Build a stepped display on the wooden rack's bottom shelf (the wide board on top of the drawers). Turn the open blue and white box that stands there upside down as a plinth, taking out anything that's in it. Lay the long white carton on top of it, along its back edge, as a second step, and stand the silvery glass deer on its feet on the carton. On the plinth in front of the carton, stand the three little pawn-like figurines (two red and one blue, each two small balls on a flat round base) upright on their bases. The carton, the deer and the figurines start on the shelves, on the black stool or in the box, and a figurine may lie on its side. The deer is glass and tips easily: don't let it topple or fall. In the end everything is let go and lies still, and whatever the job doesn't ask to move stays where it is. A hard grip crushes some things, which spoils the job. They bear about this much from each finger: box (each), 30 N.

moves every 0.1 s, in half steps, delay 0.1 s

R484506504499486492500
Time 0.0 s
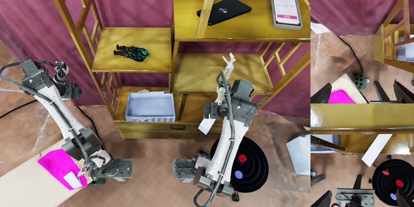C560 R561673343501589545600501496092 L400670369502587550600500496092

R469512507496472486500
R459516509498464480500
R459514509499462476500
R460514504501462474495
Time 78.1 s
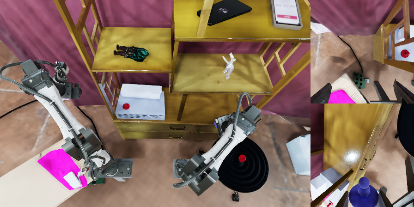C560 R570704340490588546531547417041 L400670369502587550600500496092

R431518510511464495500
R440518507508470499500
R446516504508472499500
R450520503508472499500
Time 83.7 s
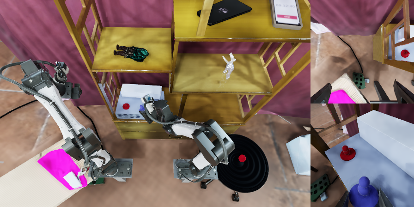C560 R478721372434548557569510572042 L400670369502587550600500496092

R477488533516498498500
R477490533514498498500
R479490528512500499500
R481486526512500501500
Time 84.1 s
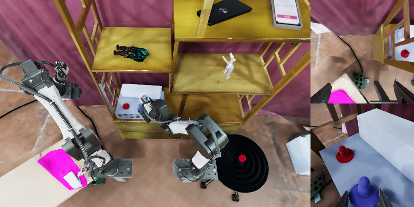C560 R475724375433547558567506574042 L400670369502587550600500496092

R485490524510500501500
R486494524508502499500
R486498522506502497500
R488500519
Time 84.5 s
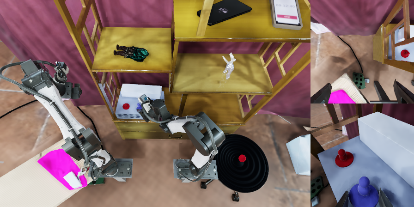C560 R474724377432545558567504574042 L400670369502587550600500496092

R492500517
R496500515
R495500513
R495500513
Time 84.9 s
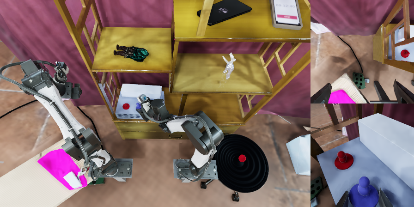C560 R473724377432544558567504575042 L400670369502587550600500496092

R495498513
R495500513
R499498510
R501498508
R503498506
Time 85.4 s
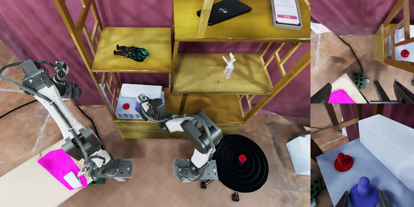C560 R472724378432544559566503575042 L400670369502587550600500496092

R502498504
hold
hold
R502500502500500500524
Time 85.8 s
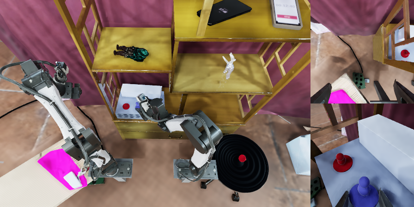C560 R472724379433544559567502574042 L400670369502587550600500496092

R502498502500500502524
R500496502500500502513
R500494500
R500494500
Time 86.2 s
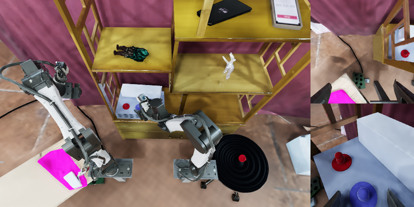C560 R472725379433545559567502574065 L400670369502587550600500496092

R500494500
R509484491
R520472482
R540456463494502503500
R561444449490506503500
R570452444482510504500
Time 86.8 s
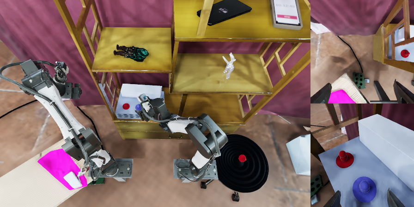C560 R476721375434547559568503574066 L400670369502587550600500496092

R570462442476514505500
R568476440472516505500
R548488459481512506500
R548494459481514506500
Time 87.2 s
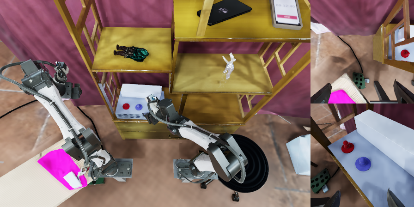C560 R486713367439554557572510568066 L400670369502587550600500496092

R559508449472516503500
R568504440470518503500
R546496461481514508500
R544504461481514506500
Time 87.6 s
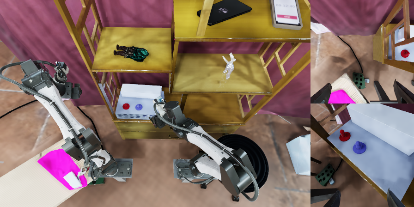C560 R495712359444561555578517561066 L400670369502587550600500496092

R555520450474518503500
R564518443472520503500
R564518445472524505500
R564526445470526505500
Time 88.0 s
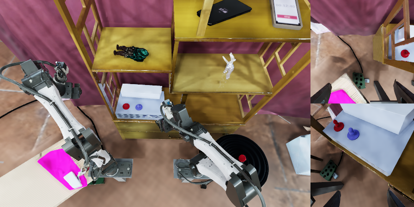C560 R505712352449569552583523550066 L400670369502587550600500496092

R557528449472524505500
R559532451472526503500
R563538451470530503500
R548534461476524503500
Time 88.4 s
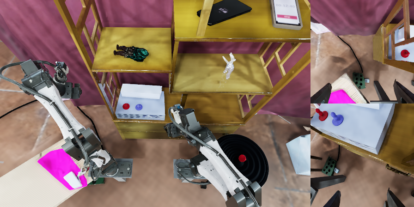C560 R516715344458576549590528534066 L400670369502587550600500496092

R547536467474528505500
R555540468470532503500
R563544471468538503500
R560540477470538505500
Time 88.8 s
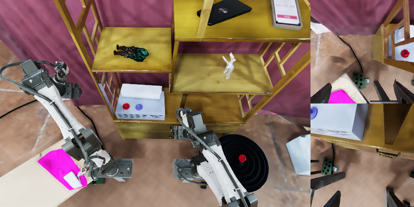C560 R526719339467583545594530513066 L400670369502587550600500496092

R557538486470540505500
R555536490469540507500
R558530494469540507500
R558520500473540509500
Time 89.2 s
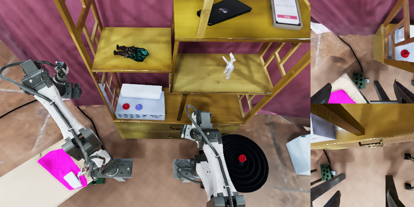C560 R538724338477590538594531484066 L400670369502587550600500496092

R559504510479538510500
R562494515481536510500
R568492517481536510500
R572492514483536510500
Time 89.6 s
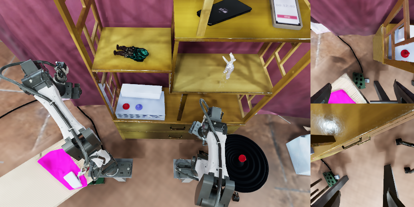C560 R550727339483594528585529455066 L400670369502587550600500497092

R576490512483538510500
R578488510485536510500
R553490508491524507500
R557494504489524507500
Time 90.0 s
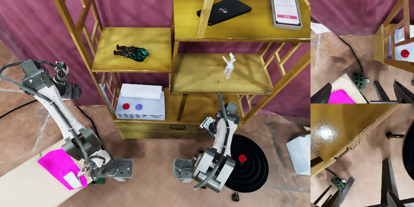C560 R563726341484596521571526434066 L400670369502587550600500496092

R566494499487528509500
R562496499489524507500
R564498493489524507500
R569498488487526507500
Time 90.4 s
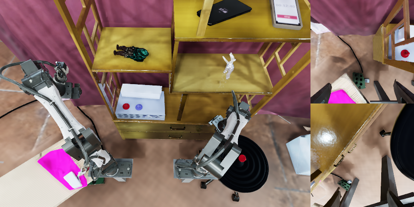C560 R573726341482597516559524423066 L400670369502587550600500497092

R567500489487526506500
R568504482485526508500
R574504478485528510500
R574506476487526509500
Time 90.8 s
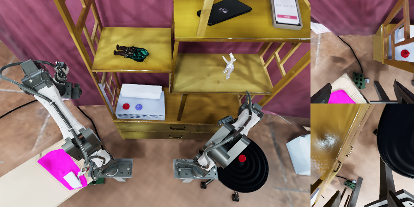C560 R585726340479597511545520413066 L400670369502587550600500497092

R571510472487526509500
R571512466485526510500
R571516464485526510500
R570520456485526512500
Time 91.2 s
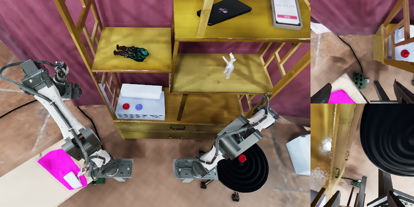C560 R597728336474596508530515406066 L400670369502587550600500497092

R567520452485528512500
R569524448485528514500
R544516463491520509500
R540520459491520509500
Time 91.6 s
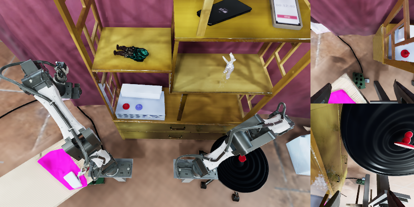C560 R609732329469595505515510402066 L400670369502587550600500497092

R541522453489522511500
R550528444489524513500
R537526452489520511500
R526524459491516509500
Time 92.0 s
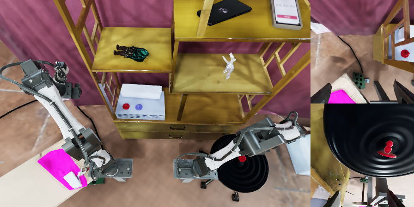C560 R617736322464593505503506400066 L400670369502587550600500497092

R516522466493514509500
R512524466493514509500
R509524469493512509500
R507518473495510507500
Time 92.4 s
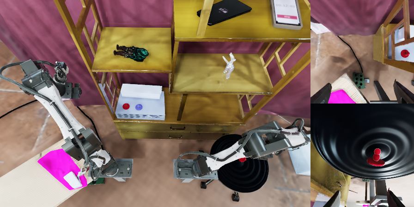C560 R620740317461592504497503400066 L400670369502587550600500497092

R508514477497510506500
R506514479497510506500
R504514481497508506500
R502514482495508507500
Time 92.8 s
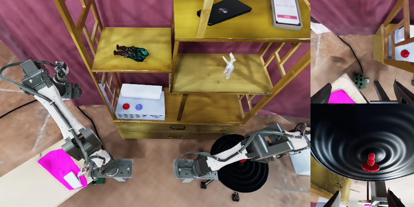C560 R622742314460591505493502400066 L400670369502587550600500497092

R504512481495508507500
R502510484496508504500
R499506488496506504500
R497504490498504504500
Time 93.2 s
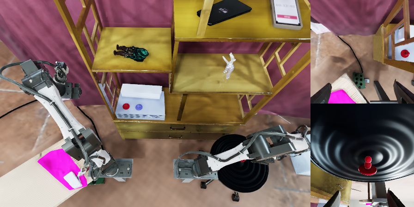C560 R623743313459591505491501400066 L400670369502587550600500497092

R497504492
R497504492
R497504492
R497504494
R498502496
hold
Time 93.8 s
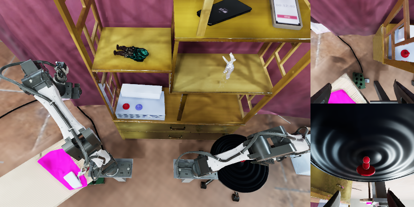C560 R622744312458590505490501400066 L400670369502587550600500497092

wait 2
R488524499
R478550498498502500500
R466562498
R458558499499504506500
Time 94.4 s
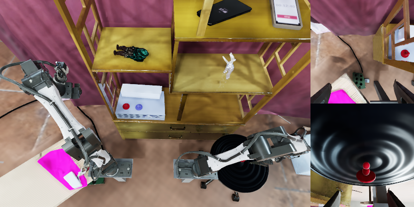C560 R622748312459591505489501401066 L400670369502587550600500497092

R466546500
R470536501
R476526503
R478520504
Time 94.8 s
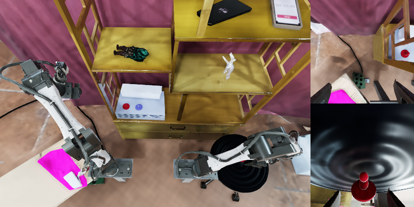C560 R619754311459591505488500401066 L400670369502587550600500497092

R482514504500498504495
R484512504500498502495
R484510504500498502494
R484510504500498502494
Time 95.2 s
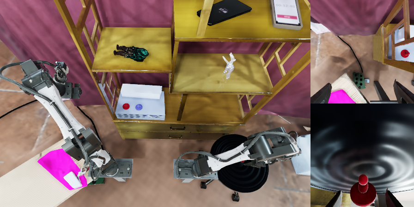C560 R618755311458591505487499401060 L400670369502587550600500497092

R484508504500498502494
R489504505502498502494
R494502503502500500494
R498500504502500500494
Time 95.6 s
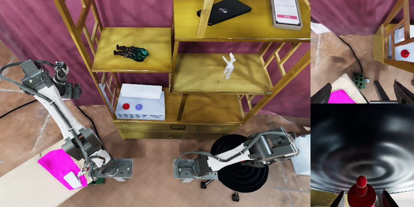C560 R617757311457590505487499401051 L400670369502587550600500497092

R500498502500500500494
R502498502500500500494
R502498502500500500494
R502498502500500500494
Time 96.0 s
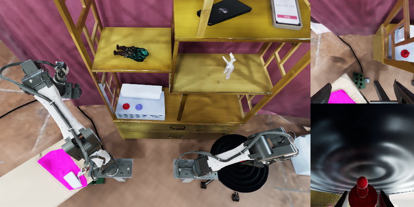C560 R616757311457590505487499401042 L400670369502587550600500496092

R502498502500500500494
R502498502500500500495
R502498502500500500495
R502492502500500500507
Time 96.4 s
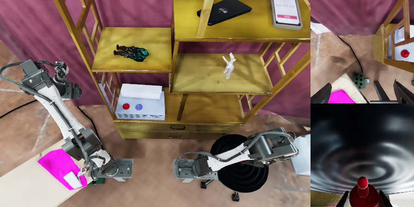C560 R616757311457590505487499401040 L400670369502587550600500496092

R504484502
R508464501
R516446502
R520456502501500492500
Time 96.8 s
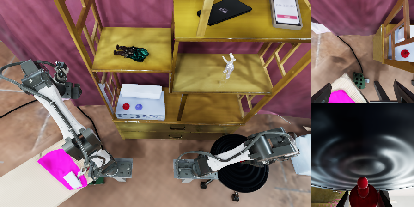C560 R615755310454589504487498401040 L400670369502587550600500496092

R523468504503500488500
R518476502503500490500
R516480502501500492500
R516480502501500492500
